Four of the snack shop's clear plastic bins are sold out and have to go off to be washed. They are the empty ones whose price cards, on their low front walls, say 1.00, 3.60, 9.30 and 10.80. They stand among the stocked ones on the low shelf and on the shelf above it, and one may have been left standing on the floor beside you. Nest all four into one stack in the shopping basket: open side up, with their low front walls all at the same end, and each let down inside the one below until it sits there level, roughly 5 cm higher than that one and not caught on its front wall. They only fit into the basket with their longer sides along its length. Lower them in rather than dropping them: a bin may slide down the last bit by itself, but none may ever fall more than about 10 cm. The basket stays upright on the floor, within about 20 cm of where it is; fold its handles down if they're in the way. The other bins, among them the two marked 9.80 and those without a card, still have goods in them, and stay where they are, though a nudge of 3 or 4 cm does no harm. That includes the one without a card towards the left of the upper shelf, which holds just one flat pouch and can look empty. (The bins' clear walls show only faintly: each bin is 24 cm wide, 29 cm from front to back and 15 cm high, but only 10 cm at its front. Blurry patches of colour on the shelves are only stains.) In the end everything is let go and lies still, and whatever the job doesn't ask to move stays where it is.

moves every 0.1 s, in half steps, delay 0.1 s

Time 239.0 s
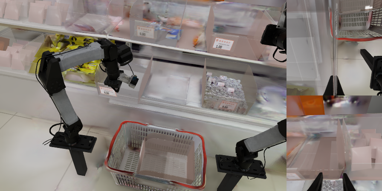C540 R624572437520524595598502479036 L472659446510599512476514404003

R501492512509488504500
R500492510509488504500
R493488512509486504500
R485484514511484503500
R482486517509484504500
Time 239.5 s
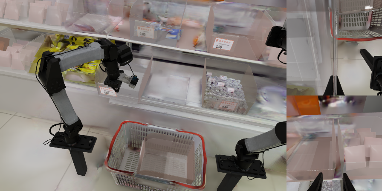C540 R629573435523524594597503476036 L472659446510599512476514404003

R485490514509486504500
R490490511509488504500
R492492508509488502500
R488488511511488501500
R483484514511486501500
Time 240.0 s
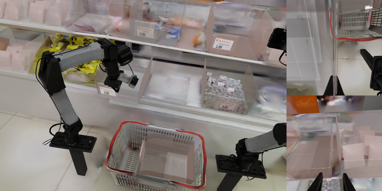C540 R631575434523525594597503475036 L472659446510599512476514404003

R480482517511486501500
R482480517511486501500
R482480517511488501500
R482480517511488501500
R483482514509490502500
